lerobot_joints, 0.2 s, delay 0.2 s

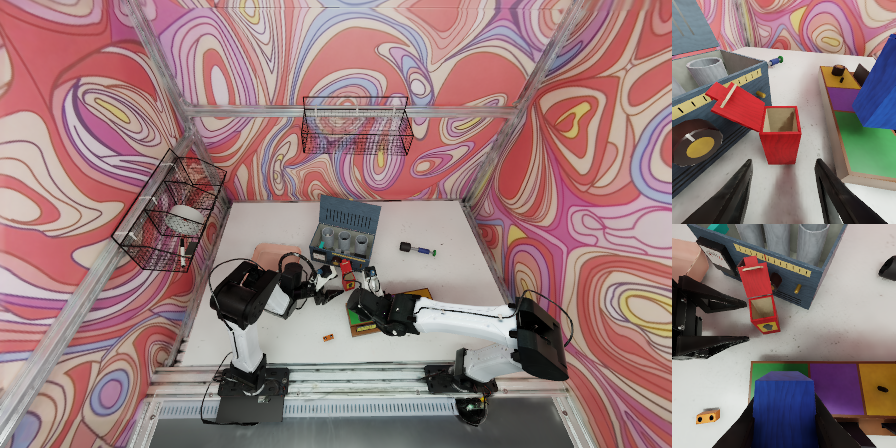R joints 68 84 53 -34 31 50, 205 -38 112, 61 14 -78, 18 -98 -4, 37. L joints -22 107 25 57 46 20, 288 56 51, 31 -90 -31, -94 -33 0, 56. Camera -121 64 886, 64 -1 -77, -1 -100 0
{"right_j1.pos": 67.7, "right_j2.pos": 83.7, "right_j3.pos": 52.7, "right_j4.pos": -33.6, "right_j5.pos": 31.0, "right_j6.pos": 50.4, "right_grip.pos": 40, "left_j1.pos": -22.1, "left_j2.pos": 107.4, "left_j3.pos": 24.7, "left_j4.pos": 56.5, "left_j5.pos": 45.7, "left_j6.pos": 19.6, "left_grip.pos": 62}

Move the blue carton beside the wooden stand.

{"right_j1.pos": 68.0, "right_j2.pos": 83.4, "right_j3.pos": 51.2, "right_j4.pos": -34.0, "right_j5.pos": 33.1, "right_j6.pos": 50.5, "right_grip.pos": 23, "left_j1.pos": -22.1, "left_j2.pos": 107.4, "left_j3.pos": 24.7, "left_j4.pos": 56.5, "left_j5.pos": 45.7, "left_j6.pos": 19.6, "left_grip.pos": 62}
